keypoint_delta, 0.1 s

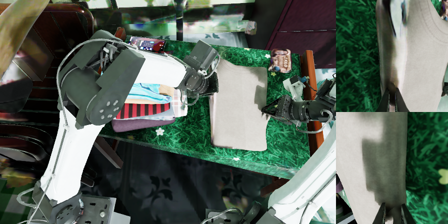R 297 645 353, -54 74 41, 77 63 -12, 23. L 116 621 428, 48 82 31, 87 -46 -14, 9. Camera 686, -5 87 49, 100 5 0

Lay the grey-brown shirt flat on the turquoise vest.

R500500500484487502515513497 L502500499494504500510496498
